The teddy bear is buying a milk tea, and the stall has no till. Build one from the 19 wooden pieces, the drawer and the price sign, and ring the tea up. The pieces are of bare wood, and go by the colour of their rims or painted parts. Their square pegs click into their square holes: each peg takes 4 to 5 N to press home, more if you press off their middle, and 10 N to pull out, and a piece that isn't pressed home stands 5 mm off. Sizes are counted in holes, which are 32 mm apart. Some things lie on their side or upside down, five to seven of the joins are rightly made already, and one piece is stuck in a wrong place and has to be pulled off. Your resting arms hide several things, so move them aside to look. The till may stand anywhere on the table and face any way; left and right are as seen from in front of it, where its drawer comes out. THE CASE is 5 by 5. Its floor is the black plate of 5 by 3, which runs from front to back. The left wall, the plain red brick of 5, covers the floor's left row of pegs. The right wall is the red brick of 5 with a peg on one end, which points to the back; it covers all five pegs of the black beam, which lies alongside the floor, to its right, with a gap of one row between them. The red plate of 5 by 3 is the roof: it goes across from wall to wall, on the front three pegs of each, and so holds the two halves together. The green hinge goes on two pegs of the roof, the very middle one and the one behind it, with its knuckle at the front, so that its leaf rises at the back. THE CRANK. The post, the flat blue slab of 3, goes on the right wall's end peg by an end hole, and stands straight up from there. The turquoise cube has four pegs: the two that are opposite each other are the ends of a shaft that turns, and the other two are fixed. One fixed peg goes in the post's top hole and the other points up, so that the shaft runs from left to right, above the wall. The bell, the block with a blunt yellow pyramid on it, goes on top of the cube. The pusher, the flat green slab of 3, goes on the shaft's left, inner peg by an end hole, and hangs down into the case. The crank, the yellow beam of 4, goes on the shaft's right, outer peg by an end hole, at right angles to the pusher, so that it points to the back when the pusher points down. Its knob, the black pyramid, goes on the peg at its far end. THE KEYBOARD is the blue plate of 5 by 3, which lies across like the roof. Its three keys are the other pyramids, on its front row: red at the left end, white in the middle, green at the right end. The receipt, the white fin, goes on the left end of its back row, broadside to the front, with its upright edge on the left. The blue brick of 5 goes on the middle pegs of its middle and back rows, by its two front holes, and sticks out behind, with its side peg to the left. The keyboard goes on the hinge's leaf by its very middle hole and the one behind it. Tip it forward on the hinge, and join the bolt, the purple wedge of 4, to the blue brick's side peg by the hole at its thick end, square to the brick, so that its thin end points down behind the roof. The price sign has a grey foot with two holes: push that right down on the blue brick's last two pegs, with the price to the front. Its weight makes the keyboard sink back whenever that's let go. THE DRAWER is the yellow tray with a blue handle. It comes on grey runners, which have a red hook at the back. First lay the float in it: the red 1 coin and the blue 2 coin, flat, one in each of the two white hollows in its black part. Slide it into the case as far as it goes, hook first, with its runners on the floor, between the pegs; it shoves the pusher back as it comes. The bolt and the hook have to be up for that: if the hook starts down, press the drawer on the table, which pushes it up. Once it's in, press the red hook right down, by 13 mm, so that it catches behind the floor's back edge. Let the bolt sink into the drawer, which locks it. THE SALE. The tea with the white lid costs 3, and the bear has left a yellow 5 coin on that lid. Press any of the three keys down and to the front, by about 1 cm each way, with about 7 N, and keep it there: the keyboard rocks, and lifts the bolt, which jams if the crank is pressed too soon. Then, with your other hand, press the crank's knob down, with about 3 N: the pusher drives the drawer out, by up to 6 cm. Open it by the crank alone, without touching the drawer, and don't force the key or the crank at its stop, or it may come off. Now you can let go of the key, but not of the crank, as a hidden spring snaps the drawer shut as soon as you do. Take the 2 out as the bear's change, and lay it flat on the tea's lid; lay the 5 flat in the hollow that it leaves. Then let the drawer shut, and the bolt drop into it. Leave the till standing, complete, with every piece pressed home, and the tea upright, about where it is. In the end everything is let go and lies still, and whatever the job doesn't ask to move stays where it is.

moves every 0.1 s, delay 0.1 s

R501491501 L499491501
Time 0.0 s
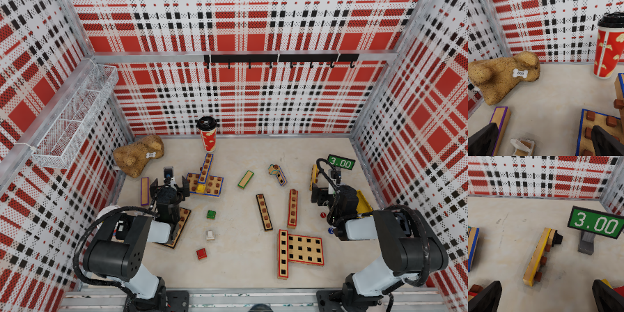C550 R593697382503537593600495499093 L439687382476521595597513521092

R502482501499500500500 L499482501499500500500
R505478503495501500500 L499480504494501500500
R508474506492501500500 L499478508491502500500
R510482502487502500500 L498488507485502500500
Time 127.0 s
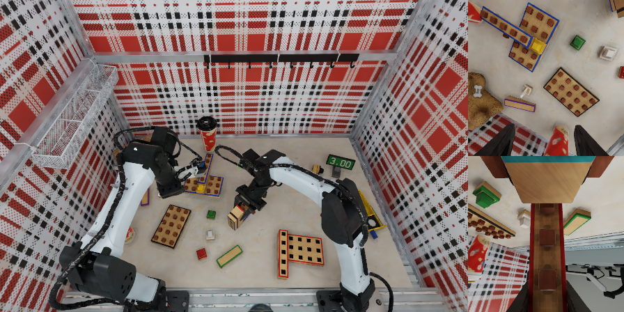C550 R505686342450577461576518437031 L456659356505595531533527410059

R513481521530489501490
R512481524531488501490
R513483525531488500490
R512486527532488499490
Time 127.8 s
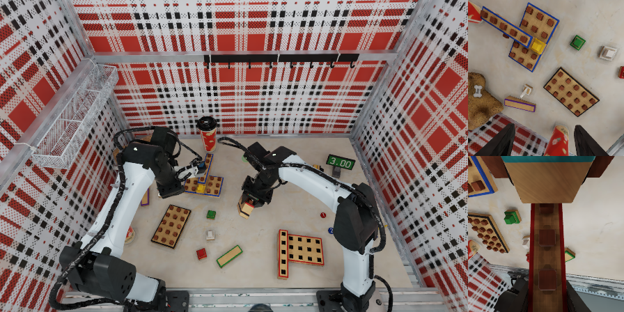C550 R513686352462592490589534469031 L456659356505595531533527410059

R512495535533489496490
R511495537534489496490
R512497538534490495490
R512497538534490495490
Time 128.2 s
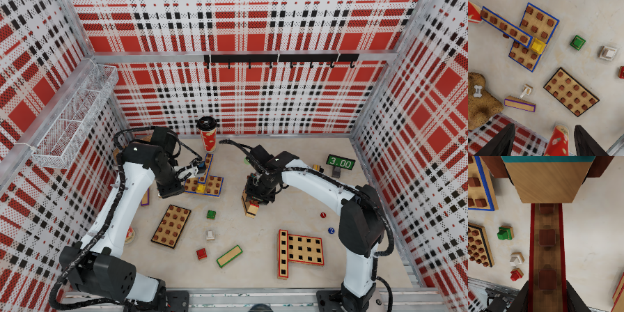C550 R517689357468595504593533484031 L456659356505595531533527410059

R513497539535491494490
R513497540535491494490
R514497540536492493490
R515496540536492493490
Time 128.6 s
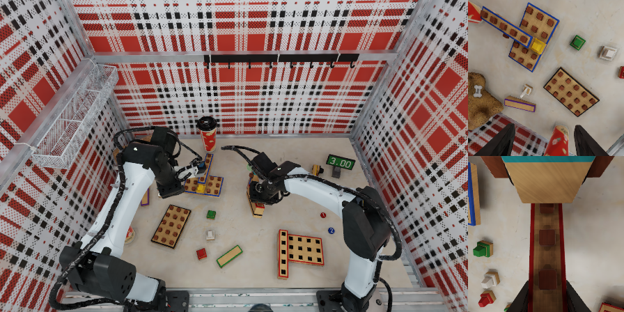C550 R524698364477594523597523503031 L456659356505595531533527410059

R517495539536493492490
R517493539537494491490
R515491536534496492490
R512488533531497494490
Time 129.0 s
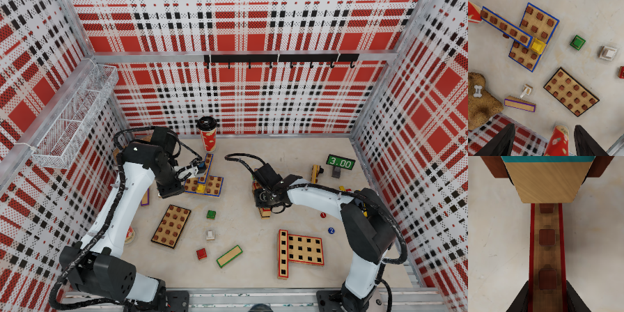C550 R531707368485591540598509516031 L456659356505595531533527410059

R508485531528499497490
R507485526525500498490
R504485523520501500490
R502486519516502501490
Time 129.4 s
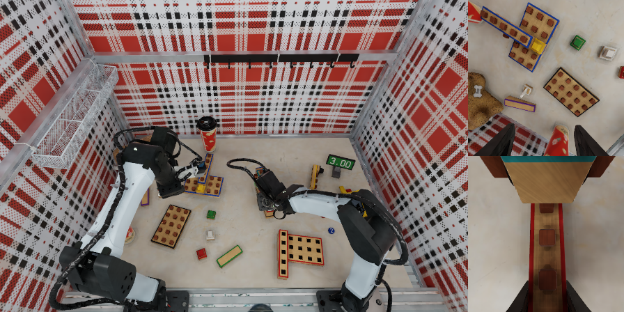C550 R534709371488585551598502520031 L456659356505595531533527410059

R500487517514502502490
R500489516512502503490
R500492515511502503490
R499494514511503503490
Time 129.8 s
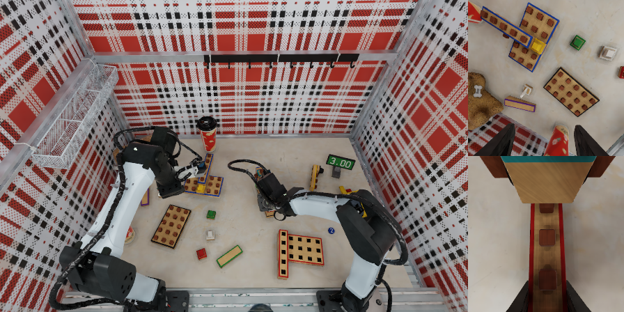C550 R534710372488583554598500521031 L456659356505595531533527410059

R499494513510503502490
R499493512510503502490
R499492512509502502490
R499492511509502502490
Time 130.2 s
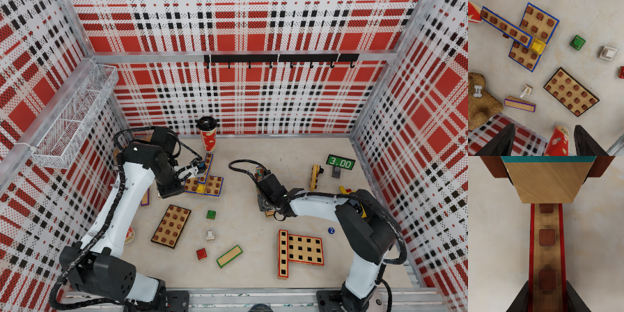C550 R534711373488582555598501521031 L456659356505595531533527410059

R499491511509502502490
R499492511508502502490
R499491511508502502490
R499491511508502501490
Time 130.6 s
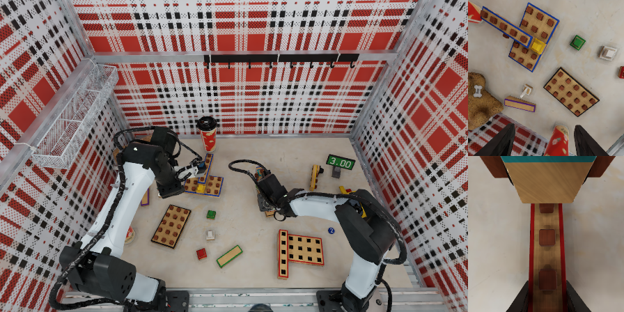C550 R534711373487582556598501521031 L456659356505595531533527410059

R499491511508502501490
R499491511508503502490
R499491511508503502490
R499491511508503502490
R499491511508502502490
R499491511508503502490
R499492510508502502490
R500493509507502501490
R499493509507502501490
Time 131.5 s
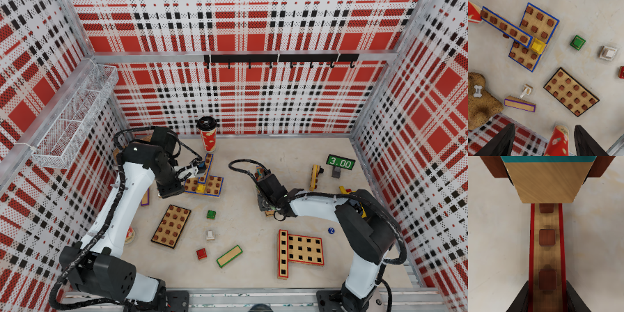C550 R534710373488581557598501521031 L456659356505595531533527410059

R499492509507502501490
R499493509507502502490
R499492509507502502490
R499493508507502502490
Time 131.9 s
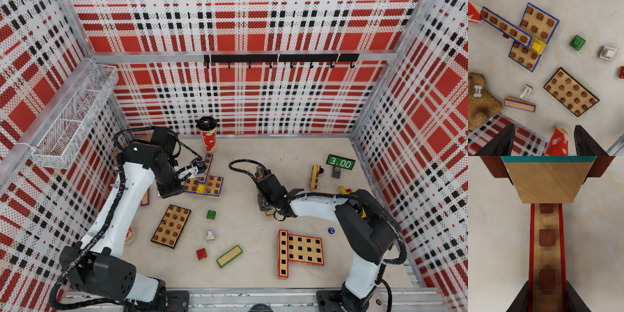C550 R534710373488581557598500520031 L456659356505595531533527410059

R499493508506502502490
R499493508506502502490
R498492508506502502490
R498492508506502502490
R498492508506502502490
R498492508506502502490
R498492508506502502490
R499493508506502502490
R499494506505501501490
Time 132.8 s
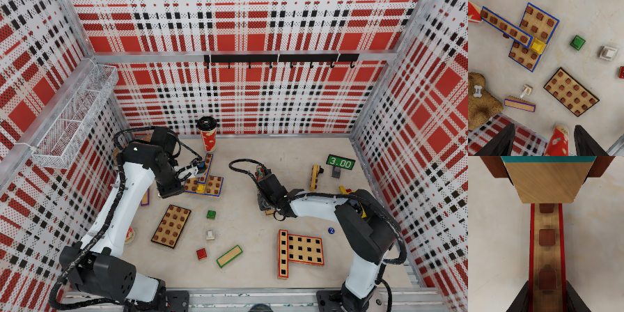C550 R534710374488580559598500520031 L456659356505595531533527410059

R500496504503501501490
R499497502
R500497502
R499497501
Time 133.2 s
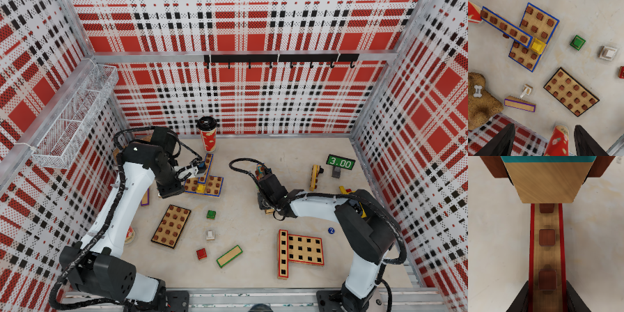C550 R534709375488578561598500519031 L456659356505595531533527410059

R500498501
R500498501
R500498501
R500498501
R499498501
R500498501
R500497501
R500498501
R500498501
R500498501
R500498501
R499498500
R499498500
R500498501
R500498501
R500498501
R500498500
R500498501
R500498501
R500498501
R499498500
R499498500
R500498500
R500499501
R500501501
R500502501
R500505500
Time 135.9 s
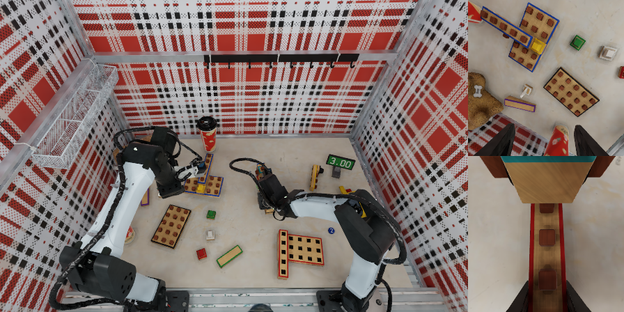C550 R534709376488578561598500519031 L456659356505595531533527410059

R500507500
R500508500
R500508500
R500507500
